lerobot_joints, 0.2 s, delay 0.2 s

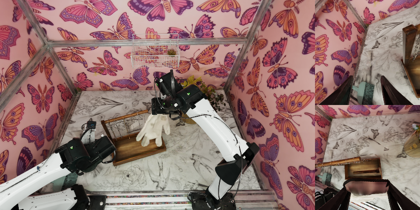R joints 39 96 112 -72 2 31, 320 -65 320, 47 32 -83, 18 -95 -26, 67. L joints -53 58 57 -82 -61 -44, 207 274 253, 73 47 -49, 17 -83 -54, 55. Camera -121 -51 885, 63 0 -77, -2 -100 -1
{"right_j1.pos": 39.0, "right_j2.pos": 96.0, "right_j3.pos": 112.0, "right_j4.pos": -71.7, "right_j5.pos": 2.5, "right_j6.pos": 30.6, "right_grip.pos": 70, "left_j1.pos": -53.0, "left_j2.pos": 58.4, "left_j3.pos": 56.9, "left_j4.pos": -82.1, "left_j5.pos": -60.7, "left_j6.pos": -44.5, "left_grip.pos": 57}

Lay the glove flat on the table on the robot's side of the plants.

{"right_j1.pos": 35.1, "right_j2.pos": 92.7, "right_j3.pos": 102.6, "right_j4.pos": -75.3, "right_j5.pos": -2.3, "right_j6.pos": 11.0, "right_grip.pos": 27, "left_j1.pos": -42.9, "left_j2.pos": 54.4, "left_j3.pos": 50.3, "left_j4.pos": -77.0, "left_j5.pos": -57.5, "left_j6.pos": -48.0, "left_grip.pos": 56}
